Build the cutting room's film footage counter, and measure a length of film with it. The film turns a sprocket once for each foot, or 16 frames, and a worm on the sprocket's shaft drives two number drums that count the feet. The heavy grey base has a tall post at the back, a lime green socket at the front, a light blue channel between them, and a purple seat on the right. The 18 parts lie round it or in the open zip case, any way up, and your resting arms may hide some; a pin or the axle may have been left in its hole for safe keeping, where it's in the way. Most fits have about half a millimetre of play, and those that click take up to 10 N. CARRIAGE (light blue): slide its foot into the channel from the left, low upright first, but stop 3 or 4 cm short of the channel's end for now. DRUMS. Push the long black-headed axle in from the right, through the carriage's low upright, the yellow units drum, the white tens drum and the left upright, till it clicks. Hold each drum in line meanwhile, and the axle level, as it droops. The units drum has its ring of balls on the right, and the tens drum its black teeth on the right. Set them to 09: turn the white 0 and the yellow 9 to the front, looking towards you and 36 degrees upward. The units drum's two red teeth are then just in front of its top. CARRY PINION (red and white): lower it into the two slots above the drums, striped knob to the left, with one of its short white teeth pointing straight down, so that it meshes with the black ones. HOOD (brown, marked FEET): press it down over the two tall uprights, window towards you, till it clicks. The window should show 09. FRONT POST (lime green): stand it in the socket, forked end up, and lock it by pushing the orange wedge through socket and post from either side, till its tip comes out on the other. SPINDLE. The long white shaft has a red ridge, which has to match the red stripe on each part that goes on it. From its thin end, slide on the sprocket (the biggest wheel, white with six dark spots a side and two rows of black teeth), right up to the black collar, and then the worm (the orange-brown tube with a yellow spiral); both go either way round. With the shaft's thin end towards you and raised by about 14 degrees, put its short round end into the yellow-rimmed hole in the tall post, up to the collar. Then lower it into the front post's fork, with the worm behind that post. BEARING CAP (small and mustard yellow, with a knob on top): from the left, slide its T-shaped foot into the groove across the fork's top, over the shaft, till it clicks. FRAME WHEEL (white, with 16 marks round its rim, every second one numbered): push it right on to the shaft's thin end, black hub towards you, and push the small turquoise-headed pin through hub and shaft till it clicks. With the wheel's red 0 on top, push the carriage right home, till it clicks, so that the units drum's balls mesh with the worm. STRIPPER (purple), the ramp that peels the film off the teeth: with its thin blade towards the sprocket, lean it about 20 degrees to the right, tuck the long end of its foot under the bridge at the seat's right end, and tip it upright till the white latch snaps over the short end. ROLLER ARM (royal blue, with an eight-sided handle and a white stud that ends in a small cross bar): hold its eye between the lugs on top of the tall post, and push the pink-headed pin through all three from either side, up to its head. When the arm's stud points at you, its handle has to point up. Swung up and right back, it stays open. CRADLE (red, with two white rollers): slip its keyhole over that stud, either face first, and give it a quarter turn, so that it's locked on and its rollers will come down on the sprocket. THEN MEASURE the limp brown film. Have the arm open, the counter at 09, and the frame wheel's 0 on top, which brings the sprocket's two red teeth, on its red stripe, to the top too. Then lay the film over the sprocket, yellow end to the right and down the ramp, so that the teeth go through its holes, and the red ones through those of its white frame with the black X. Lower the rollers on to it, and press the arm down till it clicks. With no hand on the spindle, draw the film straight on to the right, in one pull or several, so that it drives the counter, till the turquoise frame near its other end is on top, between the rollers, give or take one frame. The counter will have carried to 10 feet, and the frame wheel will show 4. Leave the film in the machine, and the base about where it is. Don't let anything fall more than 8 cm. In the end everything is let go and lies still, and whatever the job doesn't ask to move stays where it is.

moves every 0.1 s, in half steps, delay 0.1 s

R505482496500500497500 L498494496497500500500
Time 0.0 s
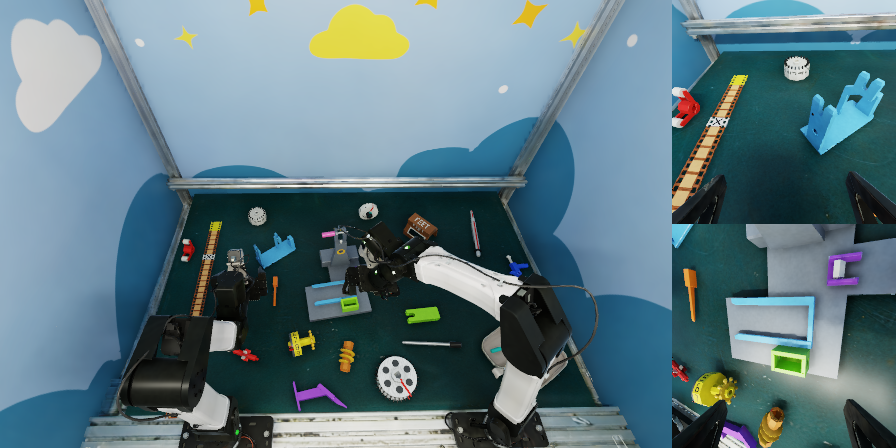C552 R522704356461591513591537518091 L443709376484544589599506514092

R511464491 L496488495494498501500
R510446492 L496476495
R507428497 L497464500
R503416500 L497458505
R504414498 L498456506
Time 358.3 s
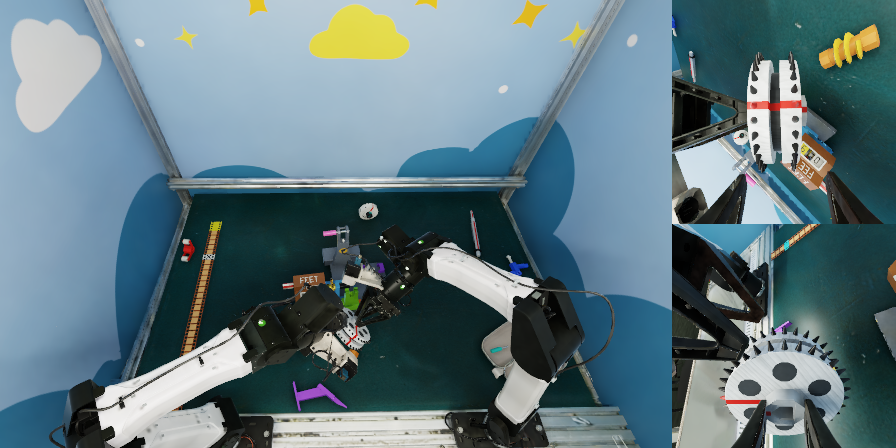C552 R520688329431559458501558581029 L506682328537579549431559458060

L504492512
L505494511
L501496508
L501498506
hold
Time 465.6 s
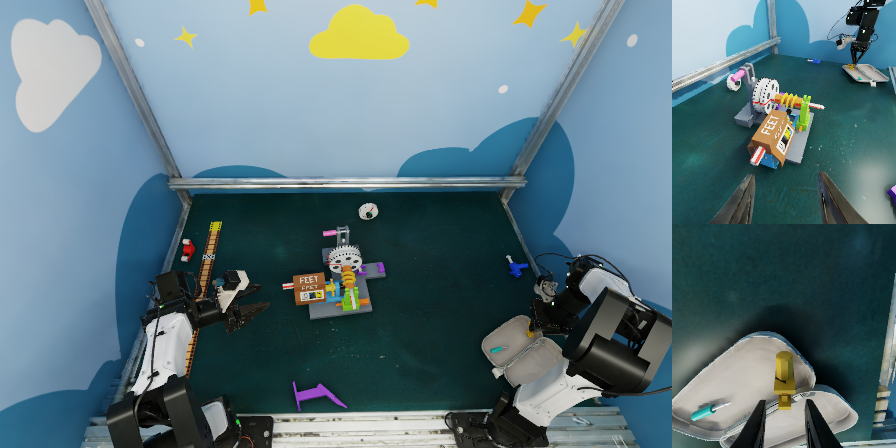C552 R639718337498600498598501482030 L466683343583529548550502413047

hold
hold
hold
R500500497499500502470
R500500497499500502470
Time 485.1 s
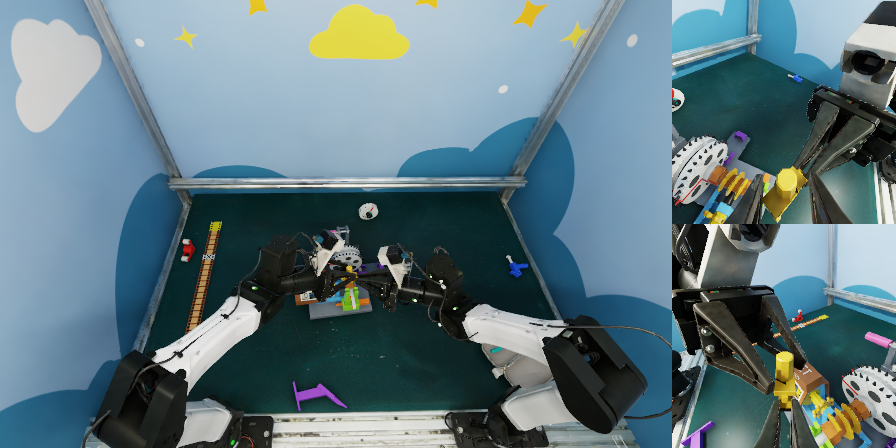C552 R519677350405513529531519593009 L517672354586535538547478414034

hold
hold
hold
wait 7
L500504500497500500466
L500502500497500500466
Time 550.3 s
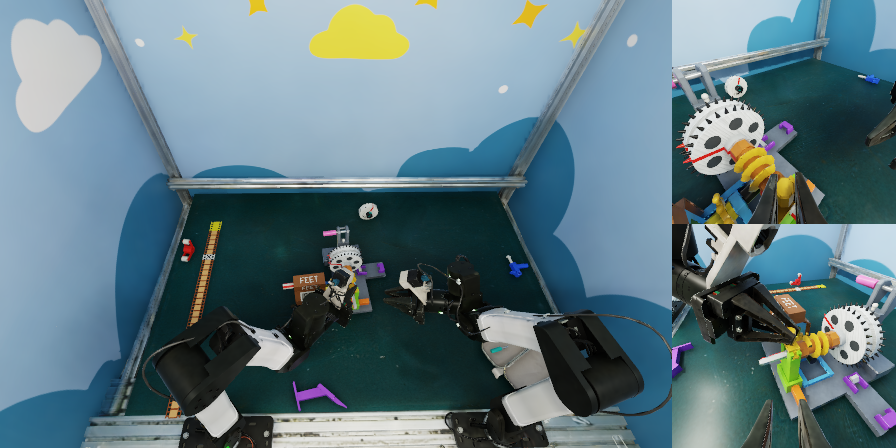C552 R538698350407527523524499597020 L519698359556526578581500441012

L512486494502506494490
L508488496502506494490
L508488496502506494490
L508488496502506494490
L508488496502506494490
L508488496502506494490
L508488496502506494490
L508488496502506494490
L508488496503506495490
L508488496503504495490
L508488496503504495490
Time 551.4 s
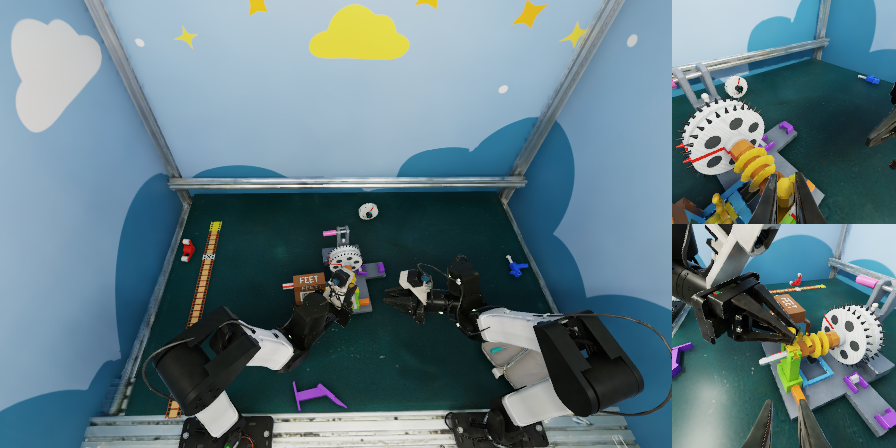C552 R538698350407527523524499597020 L519698359557526578581500441012

L508488496503504495490
L508490496503504495490
L508490496503504495490
L508490496502504497490
L508490496
L508490496
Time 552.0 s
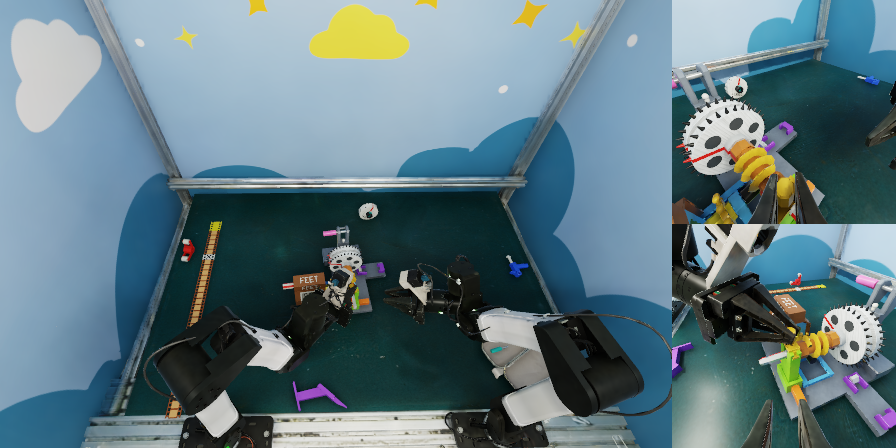C552 R538698350407527523524499597020 L519698359557526578581500441012

L504494498501502498490
L500500500500500500490
L498504499499500502514
L497506500498498503512
L487504491498498503510
L470502491498490506500
L463502484500490507500
L463502486500490507500
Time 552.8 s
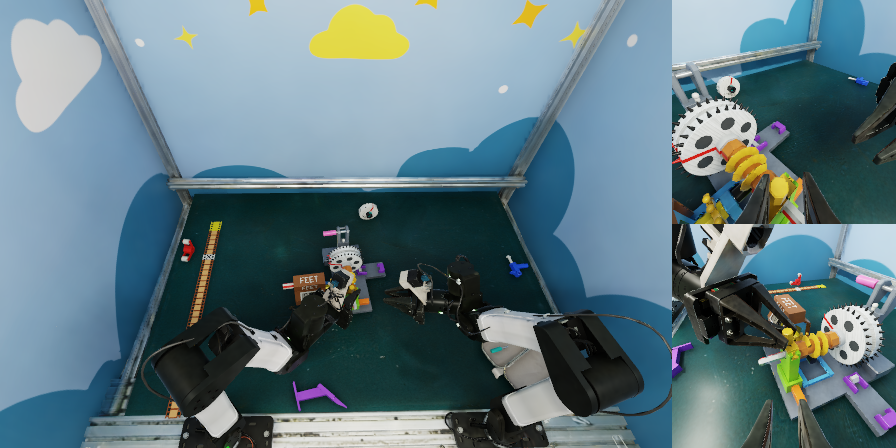C552 R538698350407527523524499597020 L520698356561525575578496438024

L465502490501488508500
L469502493501488508500
L465500497503486510500
L457498506503480510500
L447502516504472512500
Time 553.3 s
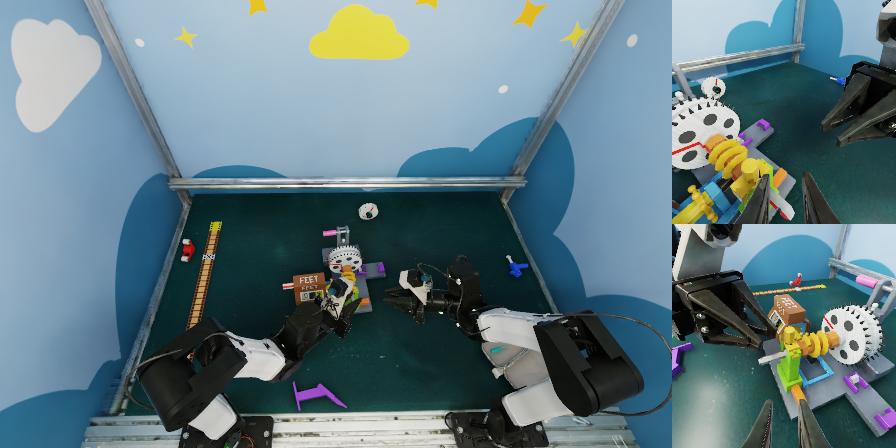C552 R538698350407527523524499597020 L521696349568523570572494431024

L445506522504470512500
L447510526502470514500
L445514532502468514500
L447512534502468514500
L447512534502468514500
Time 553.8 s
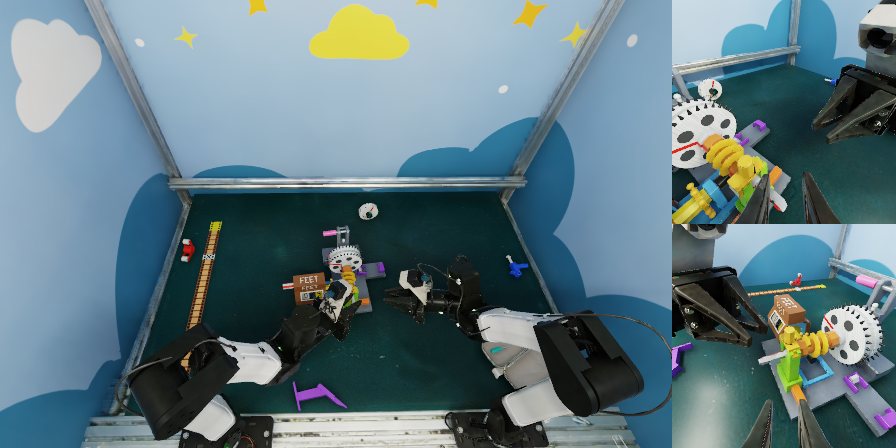C552 R538698350407527523524499597020 L521695348569523569572494430024

L449512535502468514500
L449512535505468513500
L451510534504468512500
L455510532505472511500
L462502530506474509500
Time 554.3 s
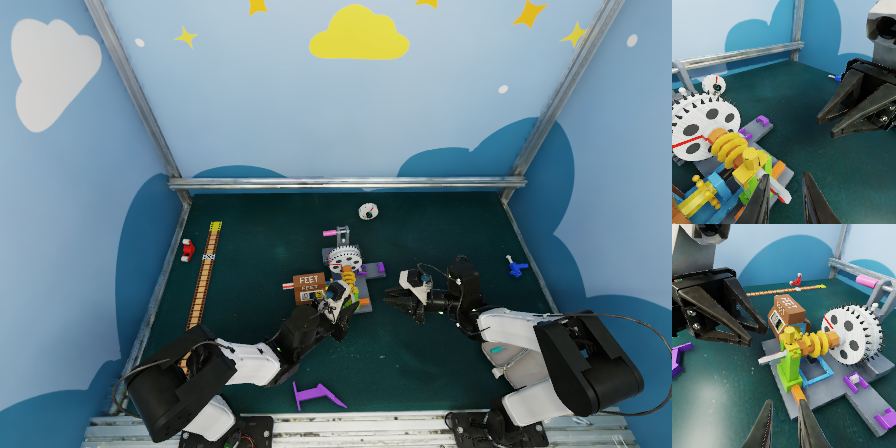C552 R538698350407527523524499597020 L519696348566526571574495433024

L469500527505478506500
L476498520504482505500
L484498516503488502500
L490496510502492501500
L497496505
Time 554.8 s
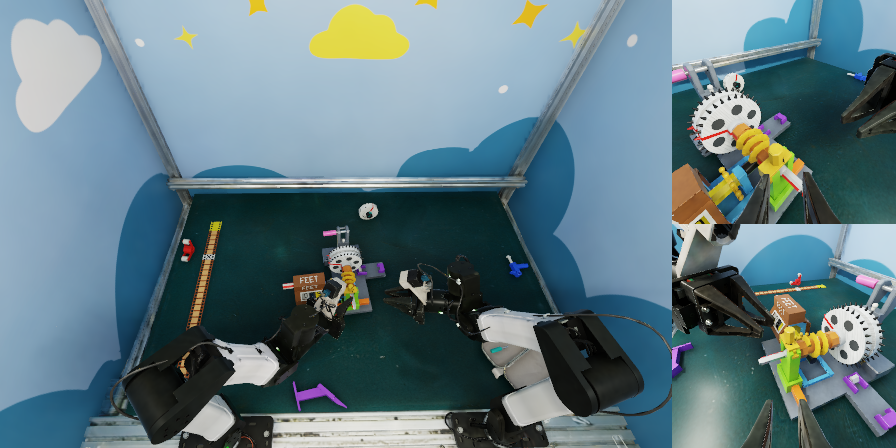C552 R538698350407527523524499597020 L515697351558526577580499440024

hold
L503496500
L504496501
L506496499
L506496499
L506498499
L506496499
L504496501
L503496500
L503496500
R501498513490510503540 L500498500499500502500
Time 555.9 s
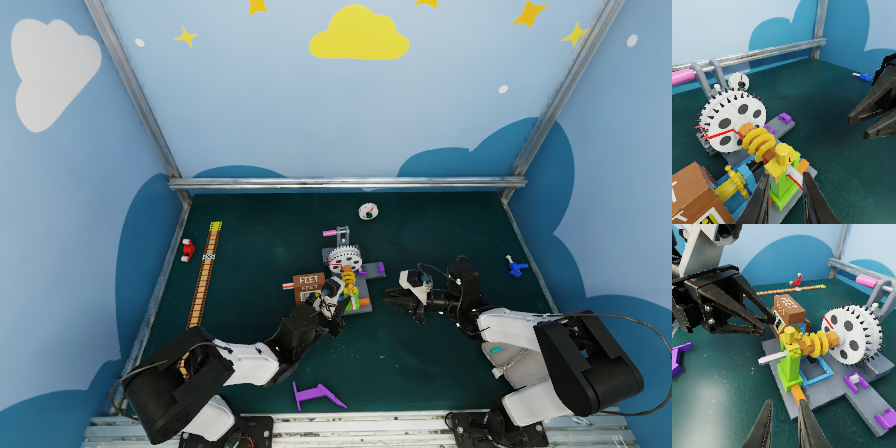C552 R538698350407527523524499597020 L514697352557527578581500441024

R499498526480520508540 L496500499495500507500
R502504556471530509528 L496496499496502509500
R506514578466534510508 L494492498496502509500
R505510569473528508500 L496500499496502509500
R505504579477528508500 L494506498496502509500
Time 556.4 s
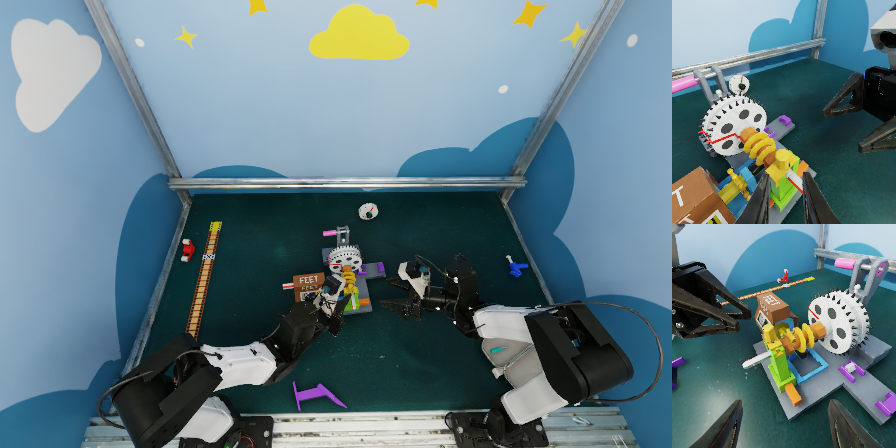C552 R538701357409529530536516592066 L514693351557528577580500441024

R508502589479530509500 L494506498496502509500
R509506592477530508500 L495502497496502509500
R511512596475530507500 L497492498497502508500
R510510597475530507500 L495492497497502508500
R510514600475530507500 L495496497496504509500
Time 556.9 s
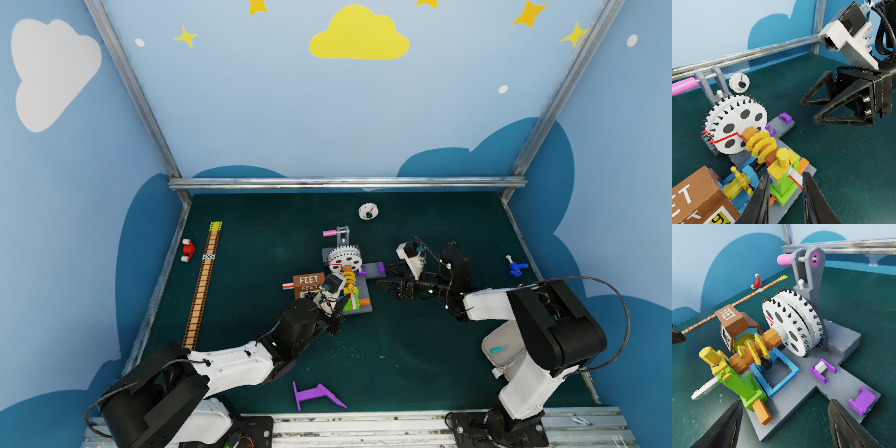C552 R538703372413531539548531582066 L514692351557531576580502440024

R513520600471530506500 L493500495495504511500
R514526598469530505500 L493500495495504511500
R514528598469532505500 L493500493492504511500
R513524568476524503500 L493504495493502510500
R513524568475524504500 L492502494493502510500
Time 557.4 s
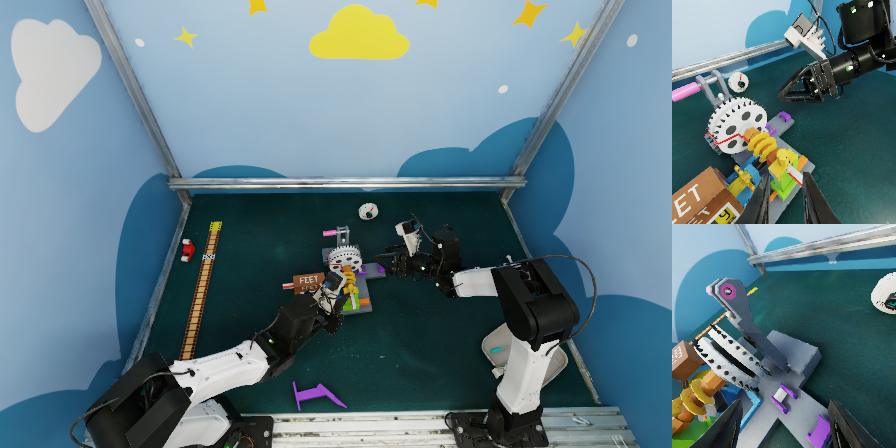C552 R539706390419534548559544568066 L513689350557535575579503438024

R515526576473526503500 L490500493494504513500
R514526595472528505500 L490494490494504513500
R516528599472530505500 L490484490494506513500
R515530596469530505500 L489484488494506513500
R515530586472528505500 L486488488492506514500
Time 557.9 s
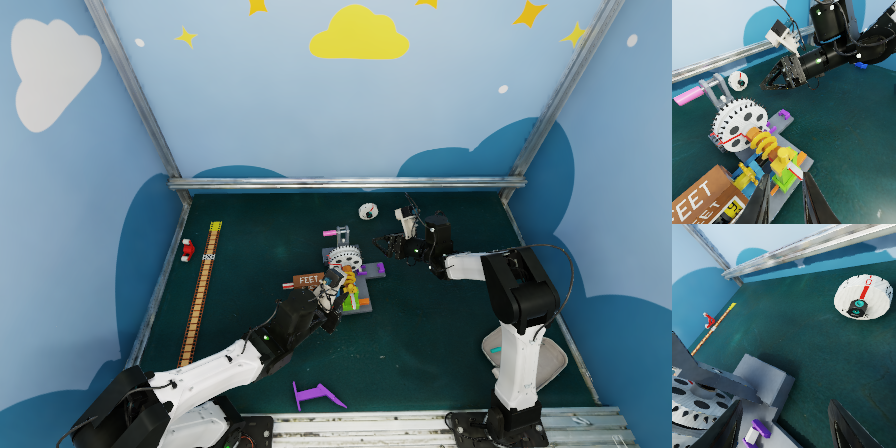C552 R539708406424538554565554553066 L512685349557539573577505437024

R516530585472528505500 L484486484491506516500
R518530586472528505500 L482482480489508519500
R518530586472528505500 L479474478489508519500
R518530579470528504500 L478474475486510520500
R518532569470528504500 L475480473485510521500
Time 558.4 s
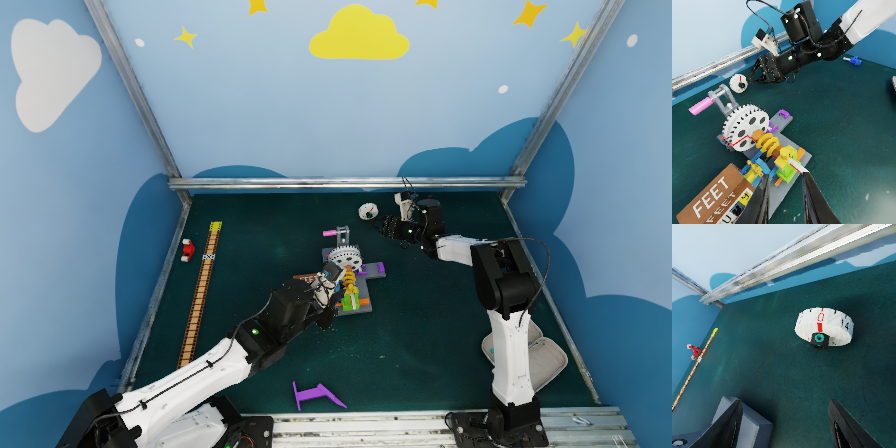C552 R540710423431542559569563536066 L509676346557544570575508434024

R516532560472528505500 L473484469484512523500
R515530552475526504500 L473484466481512523500
R511528547476524503500 L472480463481514523500
R506520536482520502500 L470478462481514523500
R505514528486516502500 L470480459479514522500
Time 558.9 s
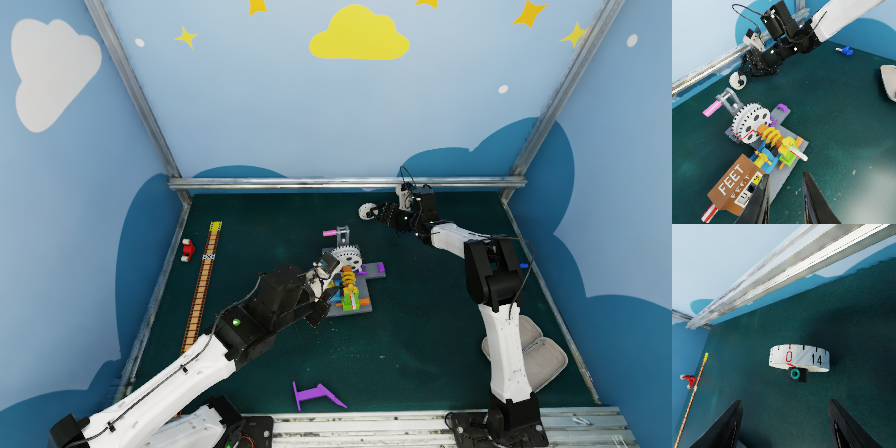C552 R540711434437547562570569519066 L505666342556553563570510429024

R504514515490512500500 L469482456479516522500
R505516511493508500500 L469480456478516521500
R504518508494506498500 L468480455478516521500
R504516508 L471482455475516522500
R504514508 L472488453475518522500
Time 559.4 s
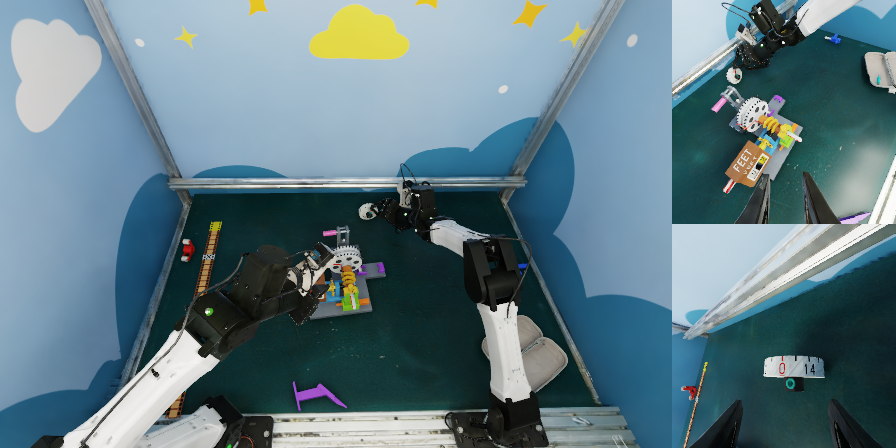C552 R541712435439549562570570513066 L500655336556562555564511424024

R503514510 L472490453472518522500
R503512507 L471490455472518519500
R502508504 L476490458474518516500
L479500463478516514500
L486504468479514512500
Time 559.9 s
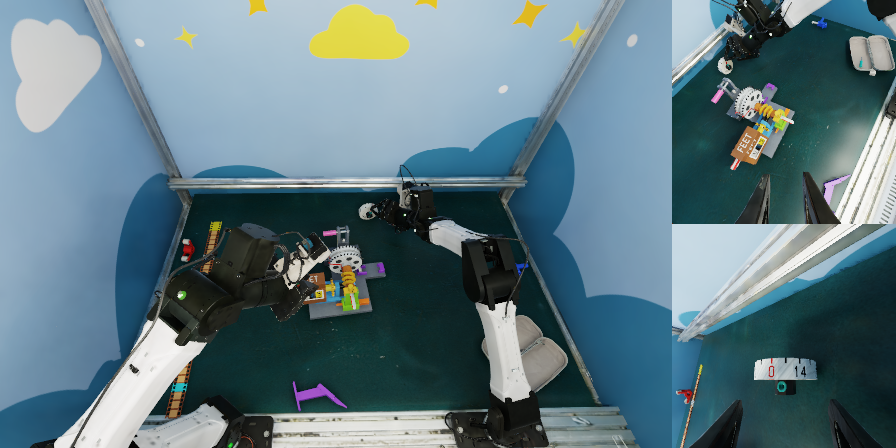C552 R541714435440550562571570511066 L495646330555571545557508418024

R499496502 L490504476481512509500
L494500484485510507500
L495502487487508505500
L496504488488508504500
L496504495489506505500
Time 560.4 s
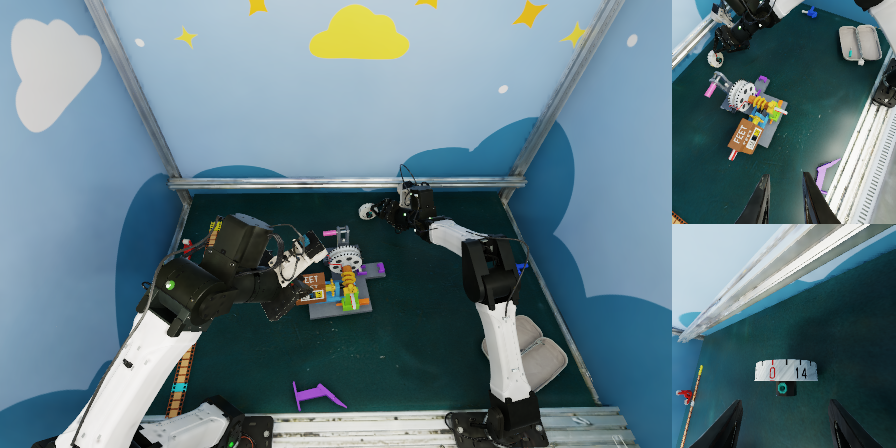C552 R541713436440550563571570511066 L493644328554574539554505416024

L498502499490506503500
L500500503490504503500
L502504501492504501500
L503508500492504501500
L502512497492504501500
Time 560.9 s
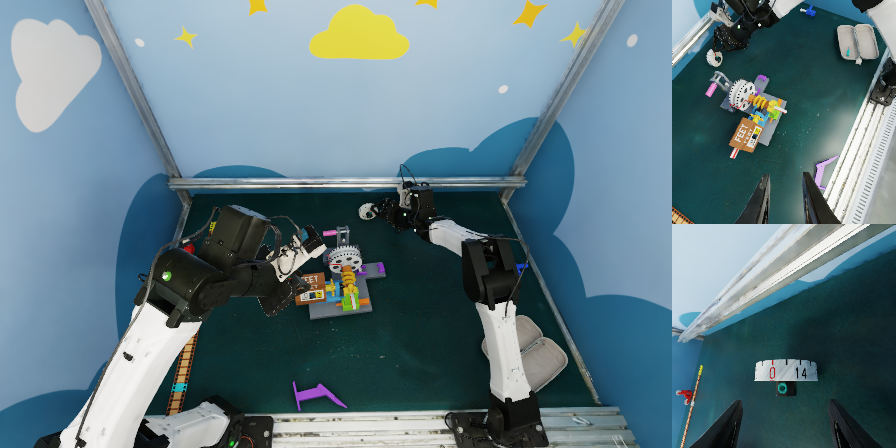C552 R541713436440550563571570511066 L493642329554575537553504415024

L502510497493504503500
L504510498494504501500
L503510500494504501500
L503508500494502501500
L503508500
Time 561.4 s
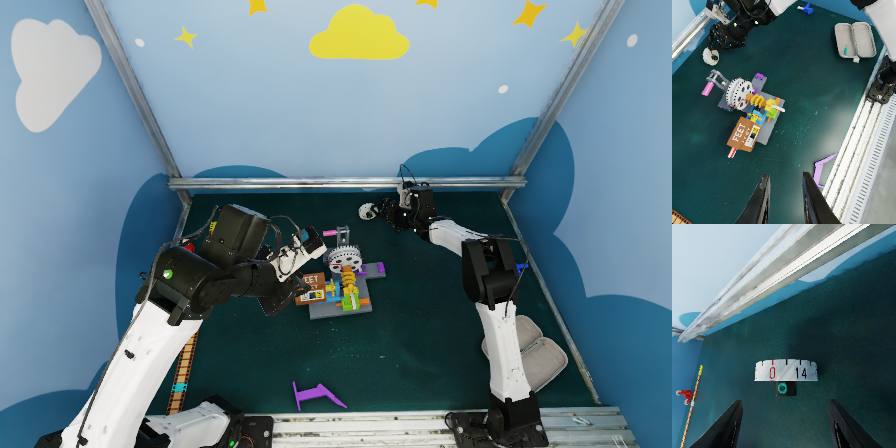C552 R541713436440550563571570511066 L493643328554576535552503415024

L501504498
hold
hold
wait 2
R490510510
R482520519
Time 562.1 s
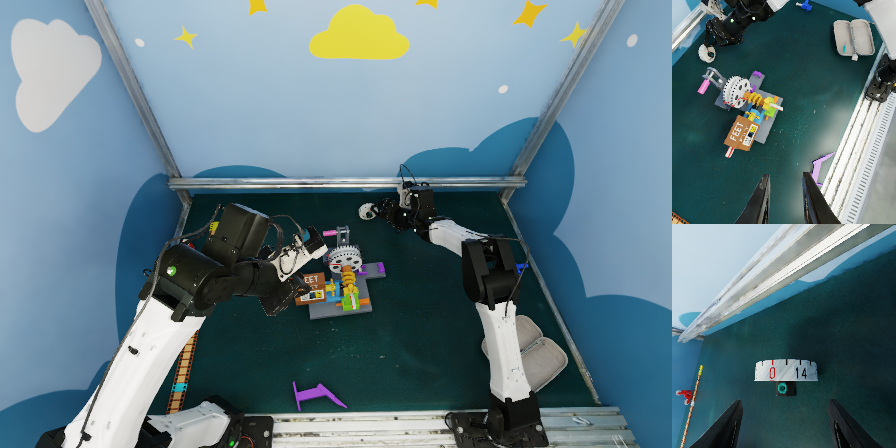C552 R541713436440550563571570512066 L493643328554577534552502414024

R477528523498500499500
R477534515
R484528508494502498500
R487518508
R490510510
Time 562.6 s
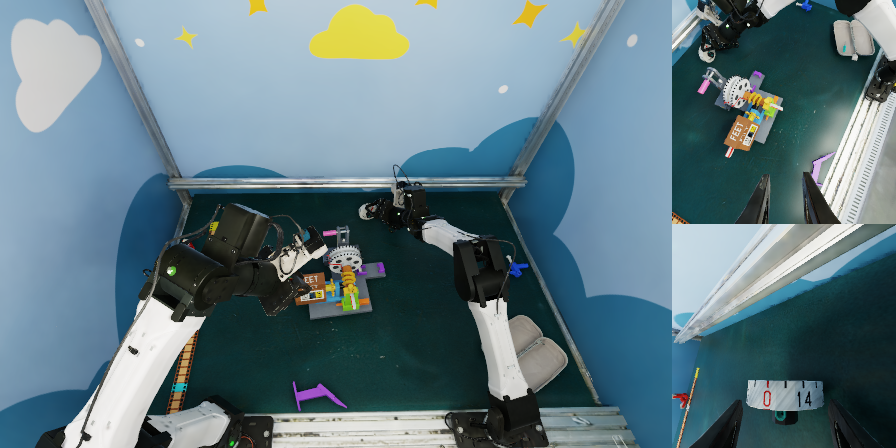C552 R537717440440550562570570512066 L493643328554577534552502414024

R489508512
R489512509498500499500
R487516508
R488518506
R492516501
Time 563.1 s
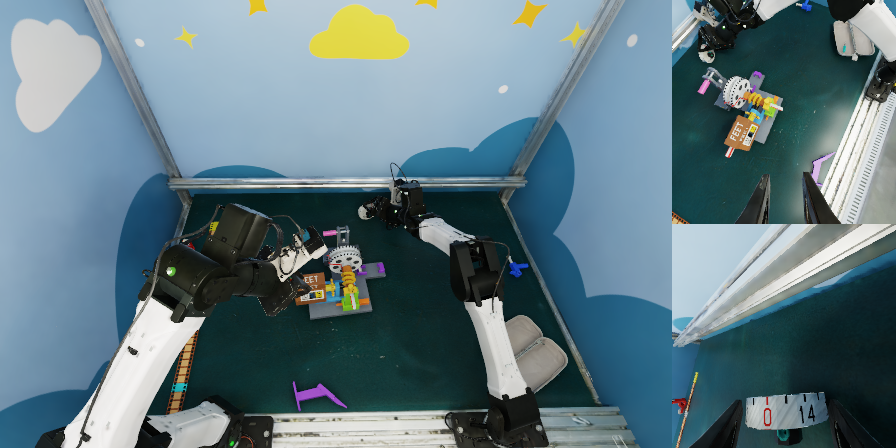C552 R535718443440549563570570513066 L493643328554577534552502414024

R494512498
R498508496
R498508499
R498508499
R498508499
R500506497
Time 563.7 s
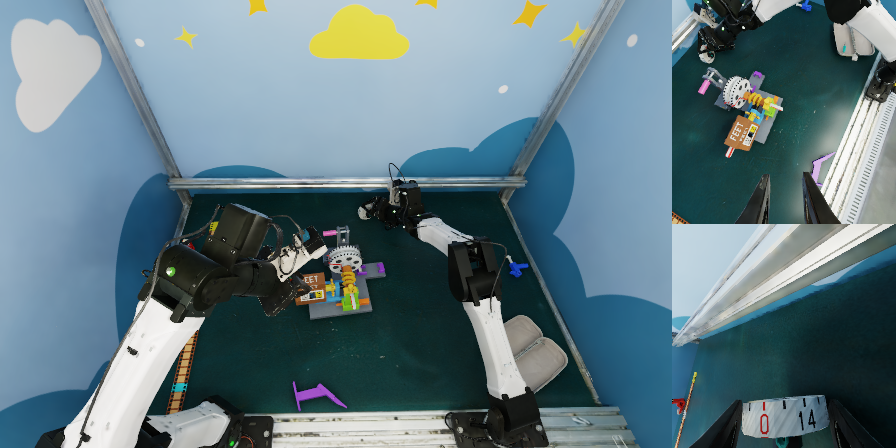C552 R535719443440550562571570512066 L493643328554577534552502414024

R500506497
hold
hold
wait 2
R500502500500500500460
R500502500500500500460
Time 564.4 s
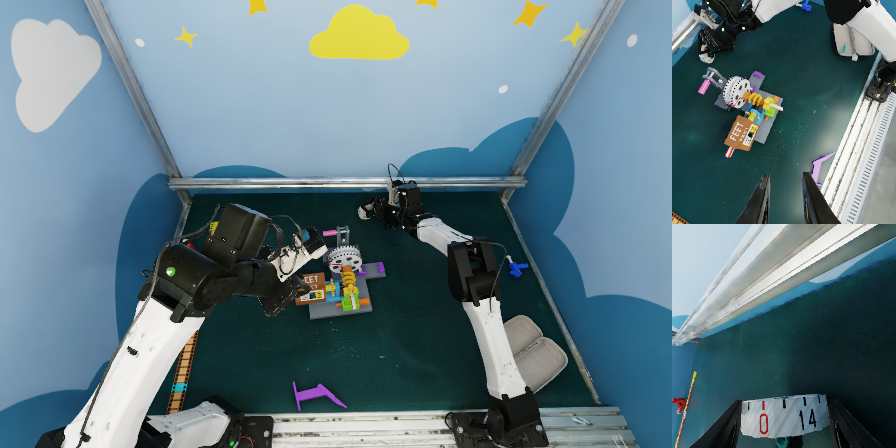C552 R534719443440550562571570512064 L493643328554577534552502414024

R500502500500500500460
R500502500500500500460
R500502500500500500460
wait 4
R506480499502502497490
R510458500503502492490
R524432480507506480490
R536404459510508468490
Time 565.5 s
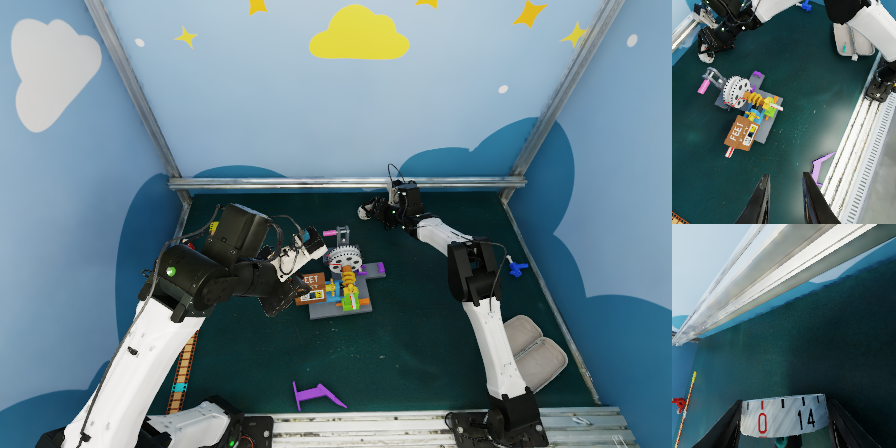C552 R535719442441551562572569512064 L493643328554577534552502414024

R539396434512508462490
R532386430516506463490
R523386428521504466490
R516406450518502474490
R515420447517504475490
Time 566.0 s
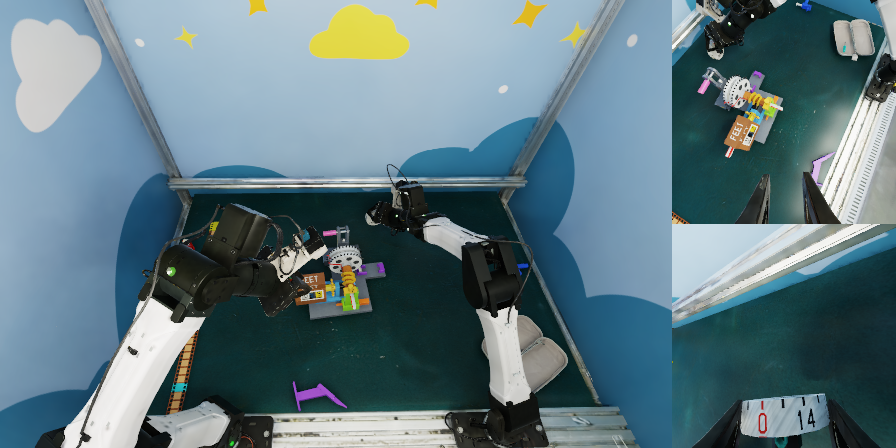C552 R539709427455562565585551510064 L493643328554577534552502414024

R515430440516504474490
R519432421514506470490
R511424442516504477490
R506416443521502478490
R508424437519502477490
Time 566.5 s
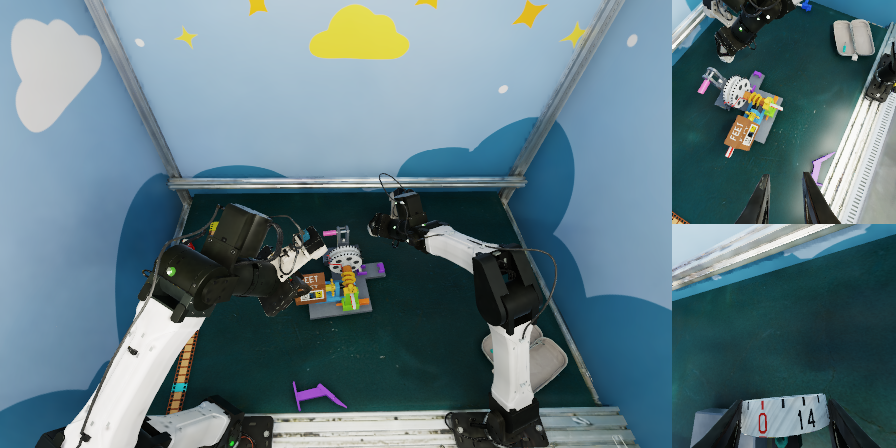C552 R540705414466567566592537510064 L493643328554577534552502414024

R509434421516502474490
R506436443515502482490
R506436443515502482490
R511442436516504477490
R514450446514504480490
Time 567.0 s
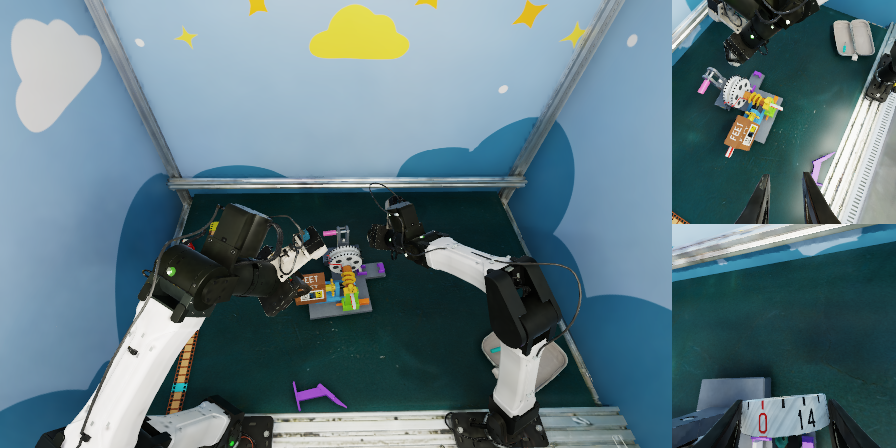C552 R539702401475569569597523512064 L493643328554577534552502414024

R509448443514504480490
R511448446514506480490
R517454438512506479490
R512456435512506479490
R515458440513506478490
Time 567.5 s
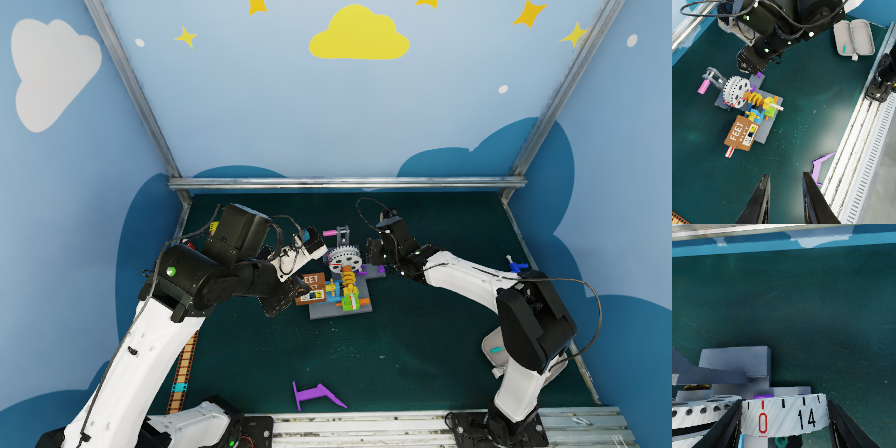C552 R537700388483569570599510514064 L493643328554577534552502414024

R519460442513508478490
R521462442513510478490
R522462437513510478490
R521464436513510478490
R519464435513510478490
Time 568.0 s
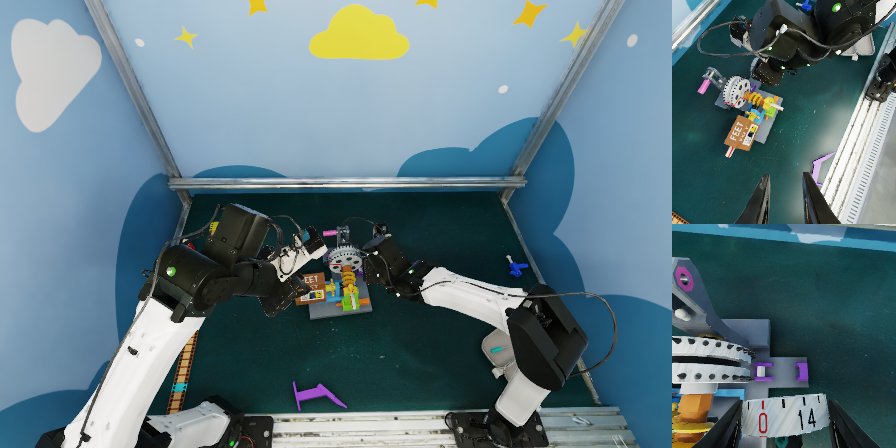C552 R535699375493568573599494515064 L493643328554577534552502414024

R518466439513510478490
R519468442512510479490
R521470446511510481490
R523470450511512481490
R524470456512512484490
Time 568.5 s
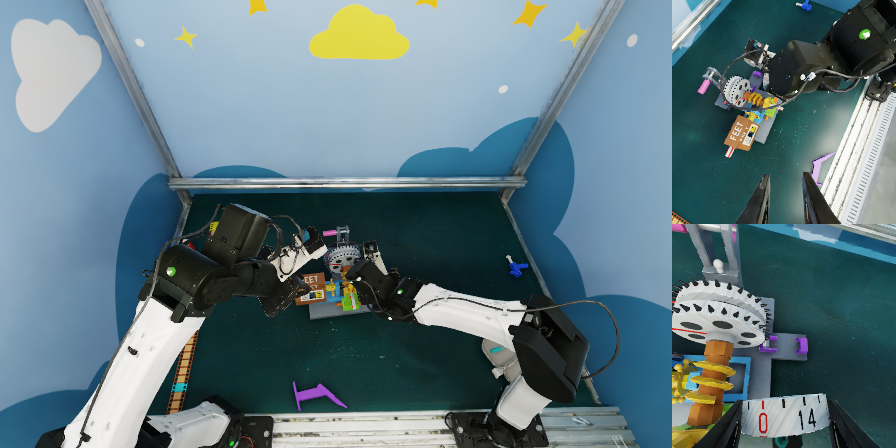C552 R533699363502566575597480515064 L493643328554577534552502414024

R523470460512510484490
R521468466512510486490
R520470468512510486490
R518470471512510486490
R515470472512510486490
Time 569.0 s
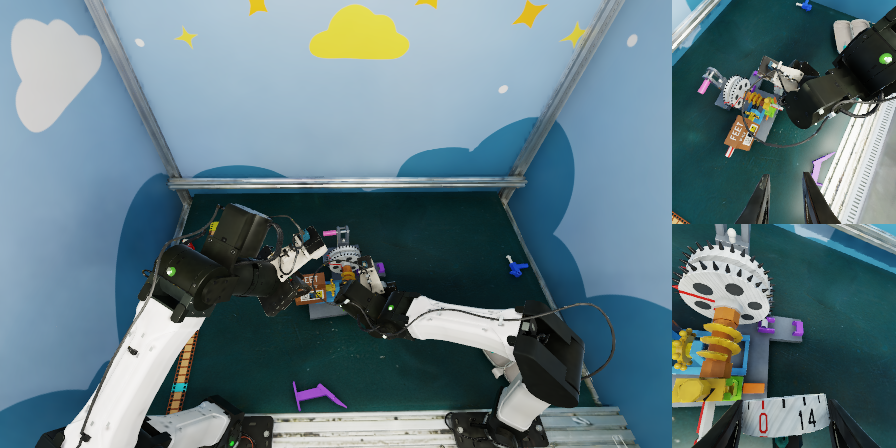C552 R533699355509564577594470514064 L493643328554577534552502414024

R513472475512510484490
R513476475512508484490
R513480475510508482490
R514478476510508482490
R512478479512508484490
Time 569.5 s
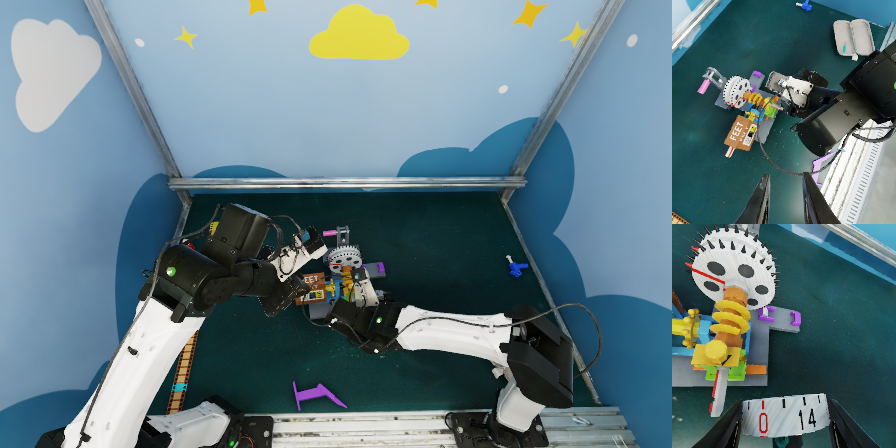C552 R531699349515561578592462513064 L493643328554577534552502414024

R514476480512508484490
R514478480512506484490
R514476480512506484490
R515476482513506482490
R514476483513506482490
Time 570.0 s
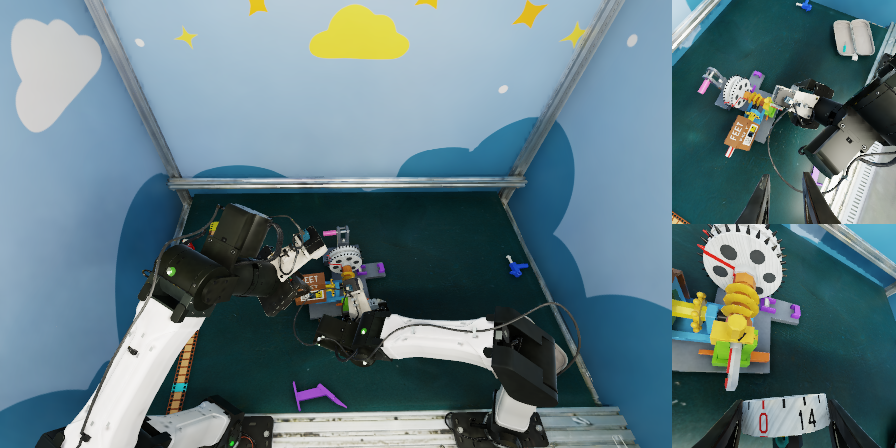C552 R529700343520558579589455511064 L493643328554577534552502414024

R514476483513506482490
R514476483511504481490
R514474483512504479490
R513474485512504479490
R513476485513504478490
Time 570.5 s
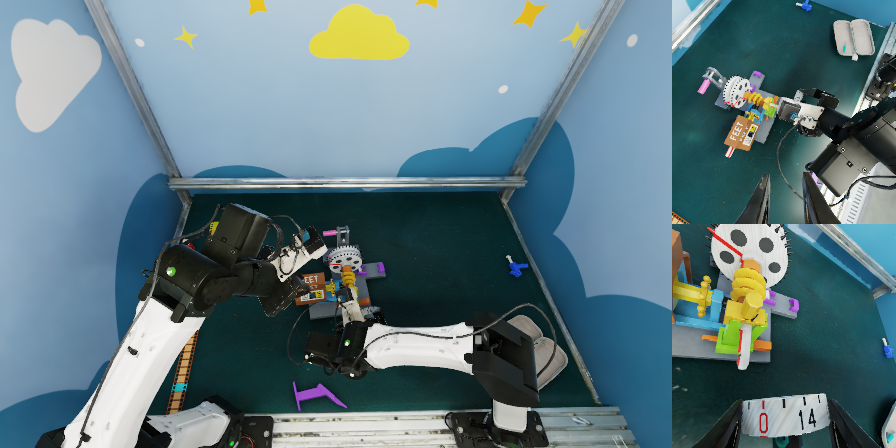C552 R528702339525555580585448509064 L493643328554577534552502414024

R513476485512504476490
R512476486513502475490
R509474487514502473490
R507476490514500470490
R504476491515500469490
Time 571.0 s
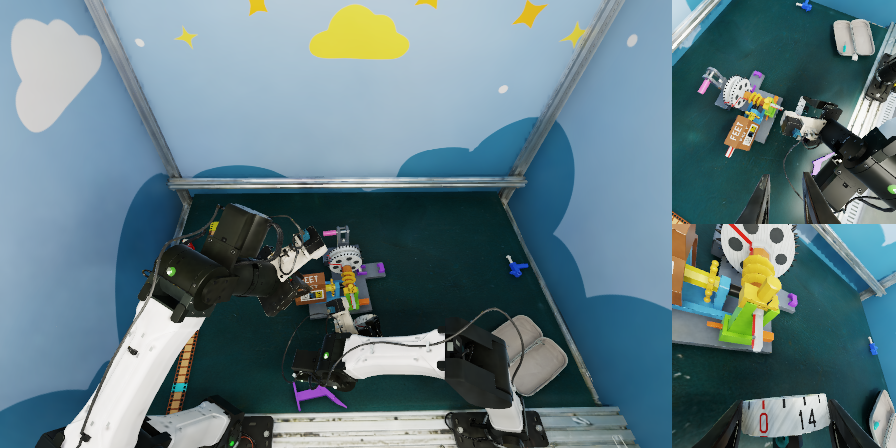C552 R525704335532550581579439506064 L493643328554577534552502414024

R498480499515498464490
R494480505515496462490
R492484519514496466490
R494484525512496469490
R496480529510496475490
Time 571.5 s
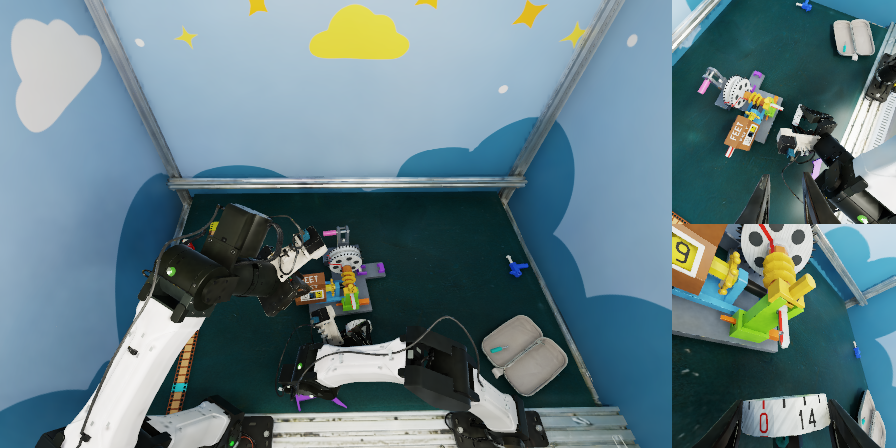C552 R520709335538542583569428504064 L493643328554577534552502414024

R498478528509498477490
R503476527508498479490
R509472529507498480490
R516470529507500483490
R517466532506500485490
